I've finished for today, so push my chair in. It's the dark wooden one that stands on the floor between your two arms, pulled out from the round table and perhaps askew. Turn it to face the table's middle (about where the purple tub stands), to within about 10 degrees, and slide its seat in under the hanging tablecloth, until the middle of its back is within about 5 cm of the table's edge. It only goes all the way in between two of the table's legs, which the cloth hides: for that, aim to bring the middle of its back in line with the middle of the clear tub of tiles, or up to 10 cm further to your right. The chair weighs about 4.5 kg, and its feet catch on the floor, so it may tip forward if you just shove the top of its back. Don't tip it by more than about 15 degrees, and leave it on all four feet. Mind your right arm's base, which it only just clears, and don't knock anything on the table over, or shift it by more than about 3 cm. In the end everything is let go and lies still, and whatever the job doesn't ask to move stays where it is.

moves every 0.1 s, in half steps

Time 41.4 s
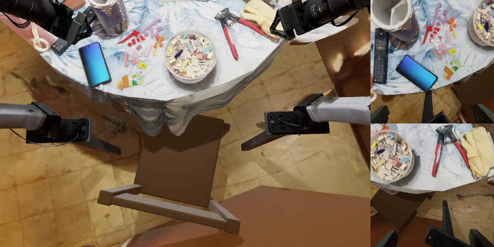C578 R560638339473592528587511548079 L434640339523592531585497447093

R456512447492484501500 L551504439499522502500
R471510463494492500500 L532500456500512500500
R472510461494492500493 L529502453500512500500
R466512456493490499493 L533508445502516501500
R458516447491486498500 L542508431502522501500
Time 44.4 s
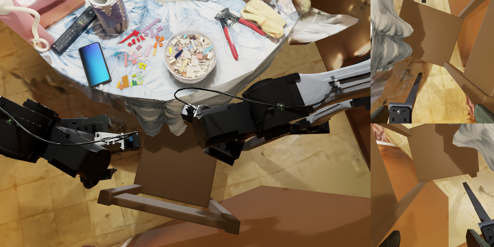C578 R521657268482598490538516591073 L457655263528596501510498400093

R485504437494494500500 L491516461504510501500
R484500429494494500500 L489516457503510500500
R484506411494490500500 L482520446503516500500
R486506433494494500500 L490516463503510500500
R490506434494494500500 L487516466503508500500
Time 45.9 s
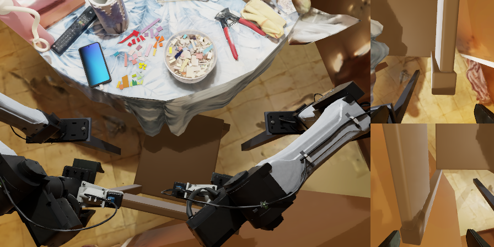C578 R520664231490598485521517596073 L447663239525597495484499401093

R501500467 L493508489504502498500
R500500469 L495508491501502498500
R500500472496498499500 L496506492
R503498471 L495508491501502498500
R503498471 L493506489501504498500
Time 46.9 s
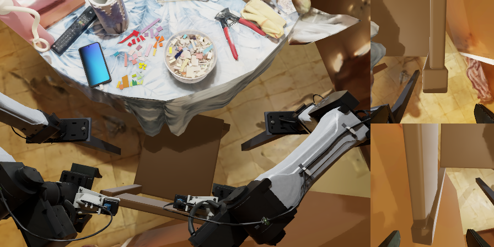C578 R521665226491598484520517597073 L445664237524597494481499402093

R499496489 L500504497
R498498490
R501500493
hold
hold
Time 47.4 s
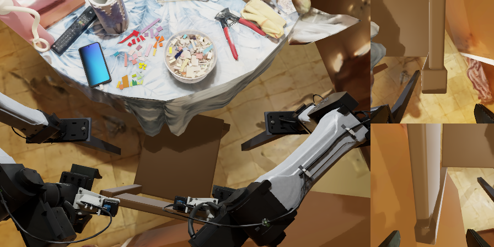C578 R521665225491598483520518596073 L445665236525597495481499402093

hold
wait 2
R491508489504498498494 L503508500
R484518479507500498494 L504516498
R482542475513500497487 L508534499
R484558479517502496490 L513548500502502501500
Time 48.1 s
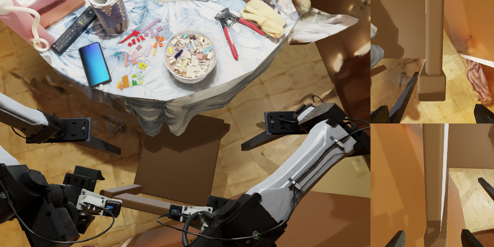C578 R519669220493599485519516597060 L446669235526596494481499402093

R486566491520502498494 L516560503
R487564503518504500500 L516560503
R491546508514504502500 L512542507
R497546516514504499500 L512534507503502503490
R497550516514502499500 L512530505502502501490
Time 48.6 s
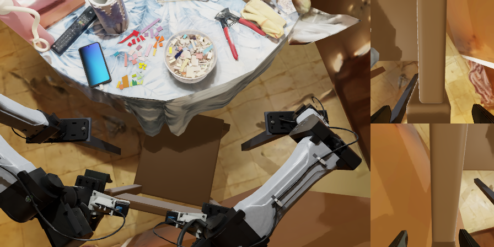C578 R517678217493599491521510597057 L448679234526596494480500402085

R500552516513502497500 L512532505502502501495
R503548515513502497500 L509528508
R504540517511500499500 L509520508
R503536515511500499500 L509516508
R503534515510500498500 L509516508
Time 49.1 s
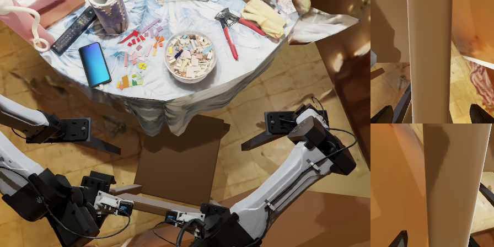C578 R516683217493600493521508597057 L449684234526596495480500402083

R503534515508500499500 L509516508
R503536515508500499500 L510516506
R504532517510500498500 L508512506
R504522517510500498483 L505508507500502503468
R504520517508500499483 L505502507500502503468
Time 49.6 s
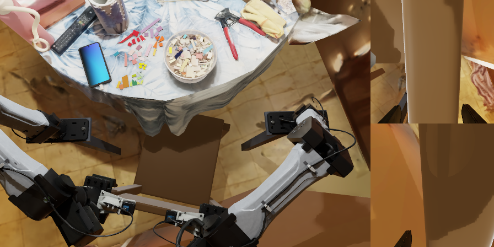C578 R516686217493600494521507598044 L450687234526596495480501402059

R504518517508500499492 L506500505499502502485
R504516517507500498500 L505500504
R504514514507500498500 L505500504
R503512513
R502510510504500498460 L500500500499500502460
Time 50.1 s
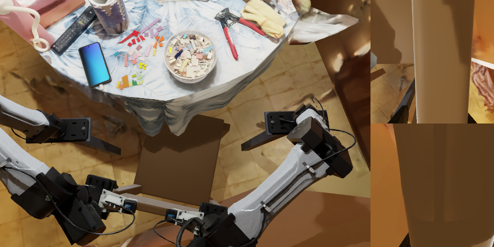C578 R516687219493600497521504598030 L451687235525597495479500402043

R504508508504500498460 L498500499499500502460
R503506497497500497481 L499500502502500501467
R503506497497500497481 L499500502502500501467
R503506497497500497481 L499500502500500500466
R503506497
R503506497
R504506495
R504506495
R503506497
R503506497
R503506497
R504506495
R504506495
R504506495
R503506497
R503506497
R503506497
R510502501 L506494505
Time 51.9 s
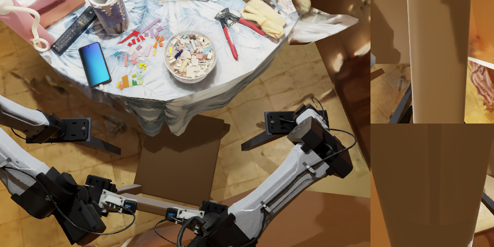C578 R516688220492600499520503598020 L451687234525597494479500402035

R517500504 L514490509500500503490
R530494514501502498490 L526480519499500504490
R538488524504504498490 L539470528496502505490
R531484534504508498490 L538464548496508502490
R523480538504512498490 L532458561494510498490
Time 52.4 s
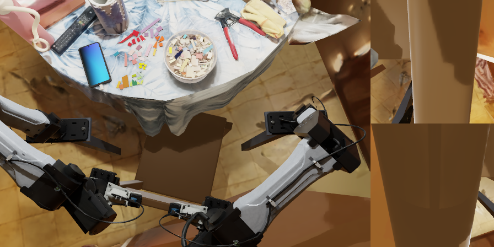C578 R517688223489599501523502597020 L452687240518598494477498403035

R498478537501516496490 L511460571494516495490
R475478533498520496490 L493460577495518491490
R464480530495520496490 L483462580495520488490
R457480527495522496490 L481462575493522486490
R457482524495522496490 L482464574493522486490
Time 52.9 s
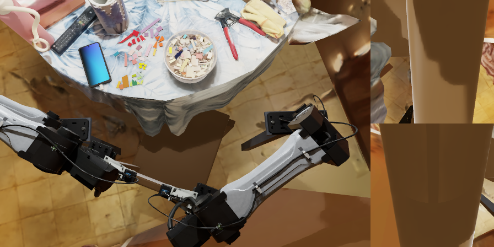C578 R509687232489599504536501593020 L446686257514599491464497407035

R457482524495522496490 L485464571493522486490
R455484525494518495490 L481470563492518485490
R453484525492514494490 L475474558490514481490
R451480527491506489490 L466478544488506480490
R453474528489500488490 L460478532488500477490
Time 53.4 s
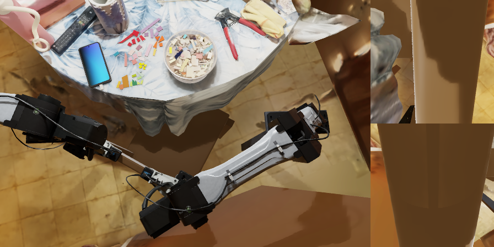C578 R496687239491599505548500588020 L438687272517598489453498411035

R501470527489486488490 L492476506488488480490
R545470533491472489490 L523476485489478485490
R584474537492466488490 L550476471490470494490
R599472541493462489490 L562476466491464495490
R603474542495462491490 L569478467491464498490
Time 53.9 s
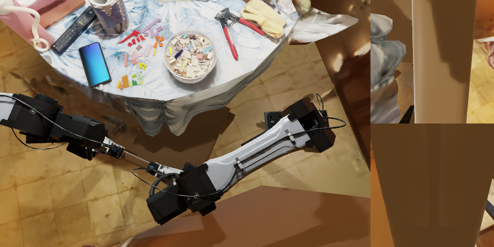C578 R503687243493600501541502591020 L442687271524596489461500408035

R597474542498464493490 L568478468493464496490
R595476546498464493490 L570478473493466496490
R595476548497464495490 L572478474494466498490
R595476551497464495490 L573478478494466498490
R594478553498464493490 L575480479494466498490
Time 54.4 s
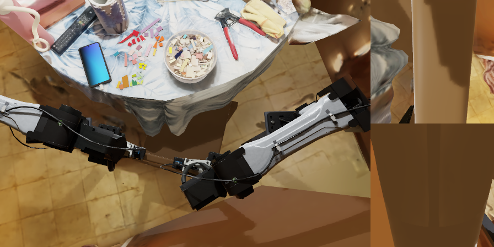C578 R520686250494600500524502597020 L455686267526596493477499403035

R590478555497466495490 L575480482495468496490
R589480556498466496490 L577480483495468496490
R586480559498466496490 L577482486495468496490
R585482561498468496490 L578482487495470496490
R582484561498470496490 L580482491495472496490
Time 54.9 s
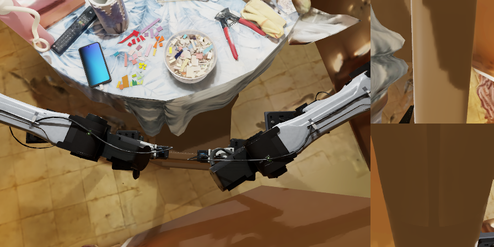C578 R538685260495600499505501600020 L471686265527596498496499400035

R584486562498470499490 L582482496496474499490
R586492556497474500490 L584484500496478499490
R587496549499478502490 L587486502496482502490
R574494536499490504490 L573476512496492505490
R563490524499498507490 L562470523496500507490
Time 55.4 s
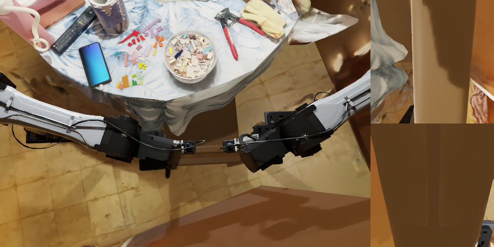C578 R553686269492600497494502600020 L486686266525597500507498400035

R517486517499508504490 L518470541496510505490
R482484516500516503490 L482472553496518502490
R460484513499520502490 L462474567497522497490
R449484514500522500490 L450474575498524496490
R445482516498522499490 L450470575498524493490
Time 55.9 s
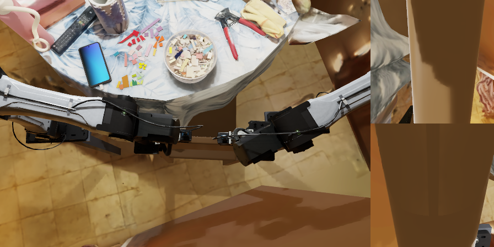C578 R547687272490600500505501600020 L480686276518598497495498400035

R445480516497520500490 L452468572498522490490
R446478518497520500490 L457466573496522489490
R448478519496520499490 L458466572496520489490
R448478519496520499490 L460466573496520489490
R446478518496518499490 L461466572495520488490
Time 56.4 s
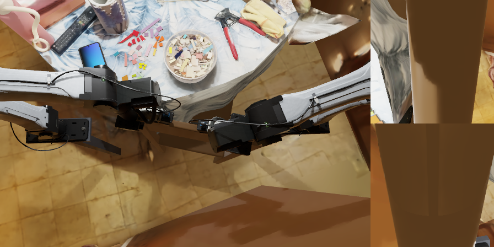C578 R533687277490599502521500598020 L468686291516599494479497402035

R441482511497518497490 L456472562496520486490
R434486504497516497490 L450480550496518483490
R432494490500512494490 L446490520498512480490
R433498480501506493490 L442500498500506479490
R433492478506500490490 L434498479505502481490
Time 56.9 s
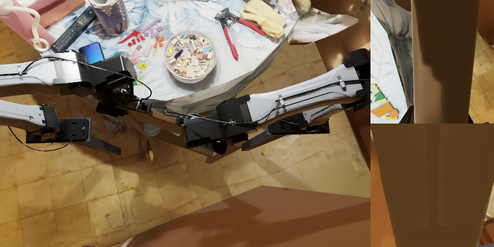C578 R520687277494600503532499595020 L456687299525597493470501405035

R430488478513494485490 L425496465510496485490
R454494511513482487490 L441496471511484491490
R481500547512472492490 L464496480508472496490
R505504578509462495490 L485494496507462501490
R513506594509456495490 L490494502506458502490
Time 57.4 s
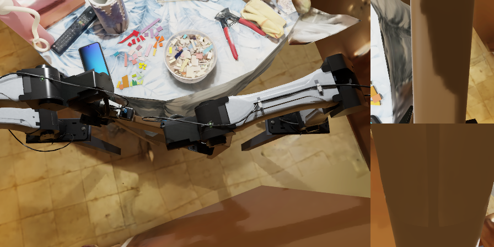C578 R513685278497600505521496598020 L448687293531595498480504402035

R514506580509464495490 L493494505506466502490
R519510568505472497490 L504494514503474503490
R521512556504480498490 L513494519502484504490
R526514550501486498490 L516494521500488506490
R522514545501488498490 L516496518498492506490
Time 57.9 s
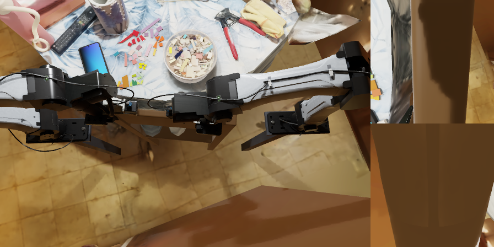C578 R516685288496600503508497600020 L450687295530595501493503400035

R517512535501490498490 L511496515498494506490
R515512526501492498490 L509496511498496506490
R515512520500494497490 L508496509498498506490
R515512520 L509496511496498505490
R516512518498494499490 L511496509495498506490
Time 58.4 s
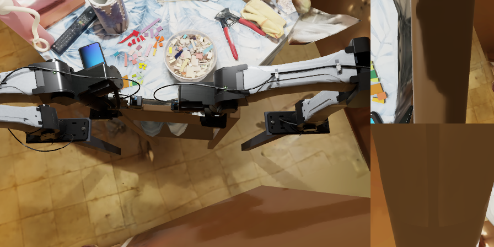C578 R519686293495600501506499600020 L452687298529596500495501400035

R517514517 L512496507495498506490
R514514514497496497490 L509496505496498505490
R508510509 L503496503
R506510505
R505510504 L500496497
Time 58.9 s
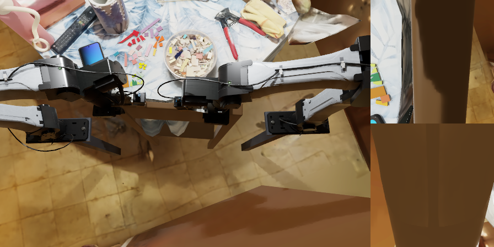C578 R521686295494600501506500600020 L454687300528596499495501400035

R505510504 L500498497
R505510504 L498498496
R505510504 L498496496
R505510504 L498498496
R505510504 L498498496
R505510504 L498496496
R505510504 L500496497
R505510504 L498498496
R505510504 L498498496
R505510504 L498498496
R499504510 L493494502
R494500516498496496490 L488492508496498502490
R493490530497494495490 L489486519494498500490
R492482540495494493490 L487482528493496499490
R512478560495486493490 L511480530494488498490
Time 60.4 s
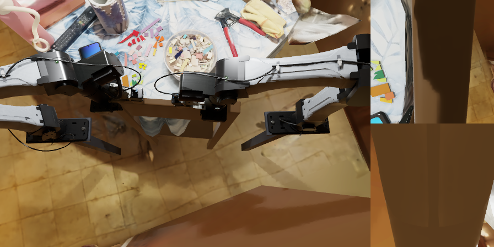C578 R519685297494600499507502600020 L452686303528596497494499400035

R538478573498478493490 L537482528494482498490
R558484577498472493490 L559486520496476499490
R572490579500470494490 L569490514496472499490
R576494577501470496490 L576494512498470499490
R578498575503468497490 L576496512498468499490
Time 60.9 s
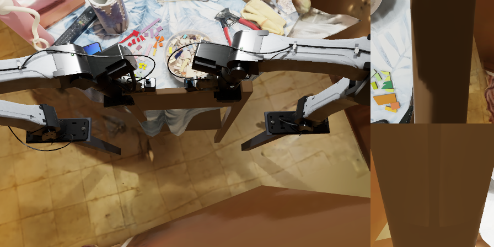C578 R529683309496600495493505600020 L462684306529596499507497400035

R575498579504468495490 L577498515500468500490
R571498580504468495490 L575498516499468502490
R570500582505468497490 L575500516499468502490
R566502576507470498490 L574502515499470502490
R551502558508476496490 L555504509499476502490
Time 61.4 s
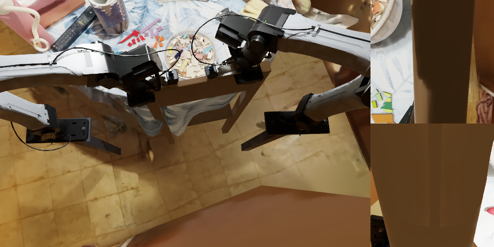C578 R541683321496600492480507598020 L476684308529596503521496402035

R545506543508480496490 L549508504500482503490
R544510532508484499490 L545510499502486504490
R545512527508486499490 L547510497500488506490
R539510525508486499490 L539510497500488506490
R529506524510488498490 L530508499499490504490
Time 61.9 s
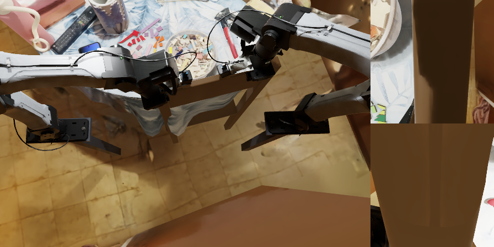C578 R550685324495600493473506596020 L485685308528596506527498404035

R523506519510490498490 L525508498500492503490
R520506517508492499490 L521508497500492503490
R521508515508492499490 L521510497499494504490
R521508515508492499490 L521510497500494506490
R521508515510492498490 L521510497500494506490
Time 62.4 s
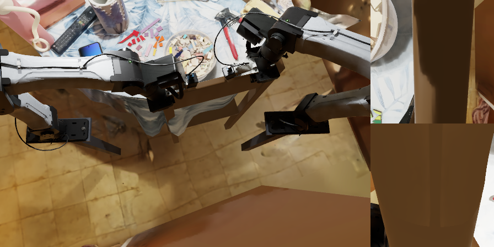C578 R553687323494600493472505596020 L488686306527596507528499404035

R518506515510492498490 L520508498499494504490
R513502519508492496490 L513506503500494503490
R510500522508494496490 L510504506499494502490
R510500522508494496490 L509504508499494502490
R509500521508494496490 L509502508499494502490
R510500522508494496490 L509504508499494502490
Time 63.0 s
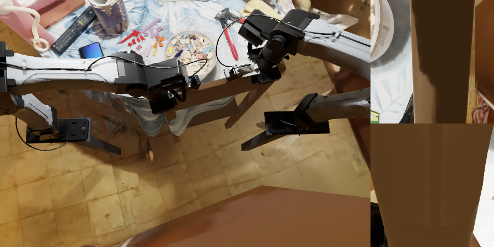C578 R554687323494600493472505596020 L489687305525596507528499404035

R509500521508494496490 L508502506499494502490
R509500521507494498490 L505502507
R507500519507494498490 L505502507
R507498519507494498490 L503502505
R506498518507494498490 L500502506
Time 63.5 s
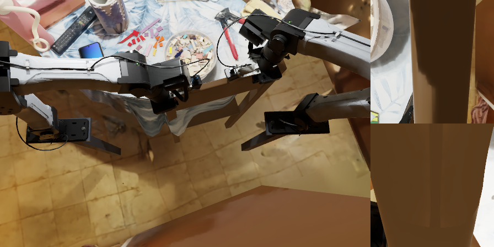C578 R554687323494600493471505596021 L490687305524597506529499404035

R506498518507496498490 L500502506
R506498518507496498490 L500502506
R506498518507496498490 L500502506
R506498518507496498490 L500502506
R506498518507496498490 L500502506
R506498518507496498490 L500502506
R506498518507496498490 L500502506
R506498518507496498490 L500502506
R506498518507496498540 L500502506500496500540
R506496518507496498540 L500500506500496500540
R506492518507496498540 L500494506501496498537
R507488511505498497522 L504484495503502497508
R506468508505500497515 L502462491503504497500
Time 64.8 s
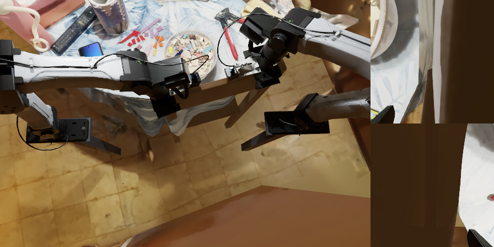C578 R555687325494600495469503595077 L488688307521598506533499405080

R505448509504500498505 L502440491502504494500
R499416510 L506408492503504490500
R491394511505500507500 L505384491505504488500
R488392508504500508500 L508374491506506484500
R489398507504502508500 L508372491505506481500
